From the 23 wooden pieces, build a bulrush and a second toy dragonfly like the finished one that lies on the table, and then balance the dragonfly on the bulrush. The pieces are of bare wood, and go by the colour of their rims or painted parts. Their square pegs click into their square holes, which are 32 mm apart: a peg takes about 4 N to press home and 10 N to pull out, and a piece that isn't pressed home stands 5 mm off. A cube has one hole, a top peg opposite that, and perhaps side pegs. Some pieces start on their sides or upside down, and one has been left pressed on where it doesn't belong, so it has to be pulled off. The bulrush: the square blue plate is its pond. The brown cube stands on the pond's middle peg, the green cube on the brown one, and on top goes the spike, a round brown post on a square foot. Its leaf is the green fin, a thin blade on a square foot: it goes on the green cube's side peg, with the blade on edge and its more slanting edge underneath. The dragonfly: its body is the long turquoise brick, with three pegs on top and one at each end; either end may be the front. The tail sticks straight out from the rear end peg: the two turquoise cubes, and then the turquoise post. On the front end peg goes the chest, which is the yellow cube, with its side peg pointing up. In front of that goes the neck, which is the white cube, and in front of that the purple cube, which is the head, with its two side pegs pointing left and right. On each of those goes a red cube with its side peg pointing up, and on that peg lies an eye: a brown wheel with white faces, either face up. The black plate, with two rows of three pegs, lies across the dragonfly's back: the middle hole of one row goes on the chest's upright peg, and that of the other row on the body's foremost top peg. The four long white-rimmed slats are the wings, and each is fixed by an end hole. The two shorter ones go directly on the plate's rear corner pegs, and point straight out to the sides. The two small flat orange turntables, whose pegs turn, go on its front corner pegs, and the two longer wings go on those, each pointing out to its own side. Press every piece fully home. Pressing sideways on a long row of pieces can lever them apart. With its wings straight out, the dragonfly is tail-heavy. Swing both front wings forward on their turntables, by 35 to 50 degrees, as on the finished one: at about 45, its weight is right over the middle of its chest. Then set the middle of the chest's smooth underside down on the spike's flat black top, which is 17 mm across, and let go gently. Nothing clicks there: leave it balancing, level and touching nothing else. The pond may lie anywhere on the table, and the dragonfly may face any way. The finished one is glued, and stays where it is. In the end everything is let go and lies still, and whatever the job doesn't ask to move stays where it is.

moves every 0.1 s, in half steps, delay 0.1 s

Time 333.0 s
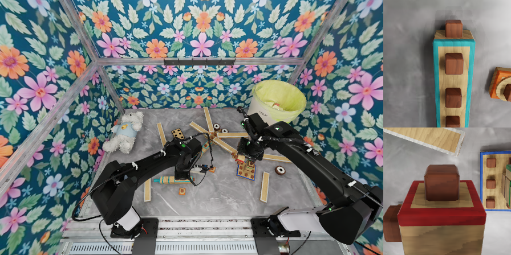C552 R559651328489597521591519463031 L490680314500600501502501400045

hold
hold
hold
hold
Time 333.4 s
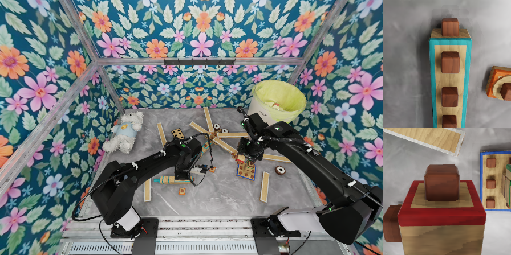C552 R559651328489597521591519463031 L490680313500600500503500400045

L506524506503500497506
L512548511507498495506
L510568509506498498500
L510572509506500498500
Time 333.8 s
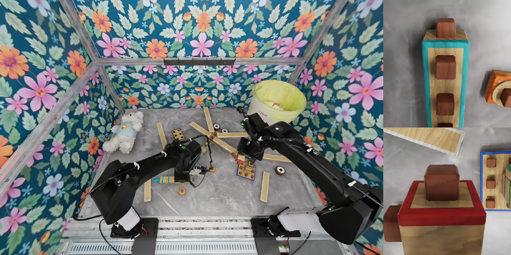C552 R559651328489597521591519463031 L490683313500600499503499400051

L510560511506500498500
L511546513508500497500
L512532515507500495500
L509526514506502498500
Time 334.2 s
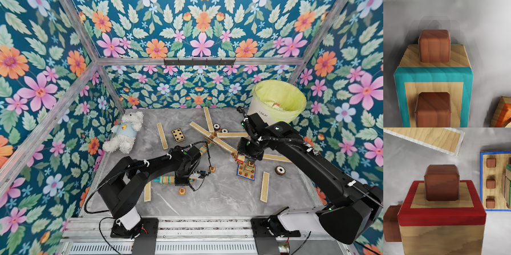C552 R559651328489597521591518463031 L489694311498600497504497400051

L506518511
L505514509
L503508509
L505504509
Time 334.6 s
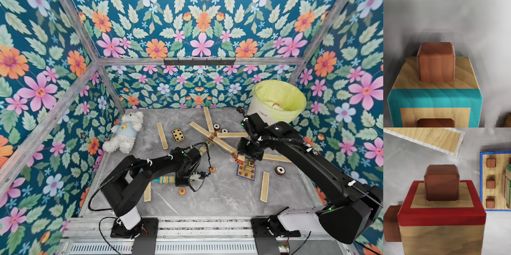C552 R559651328489597521591518463031 L489697311499600498504498400051

L505502509
L503502509
L503502508
L503502508
